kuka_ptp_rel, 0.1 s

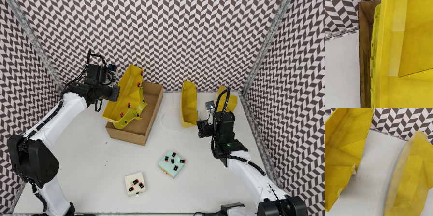R joints 8 67 40 2 9 -14, 381 -272 208, 90 -2 -43, 12 -95 29, 94. L joints -18 104 101 -39 -4 2, 493 163 261, 71 -16 -68, -28 -96 -7, 3. Camera -117 -60 870, 64 1 -77, 0 -100 0

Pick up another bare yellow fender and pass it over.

R: PTP_REL {A1 -1.78, A2 2.30, A3 0.59, A4 -0.12, A5 -0.93, A6 1.33}
R: GRIP(94.1)
L: PTP_REL {A1 0.09, A2 2.31, A3 1.85, A4 -0.24, A5 -0.05, A6 -0.06}
L: GRIP(0.0)
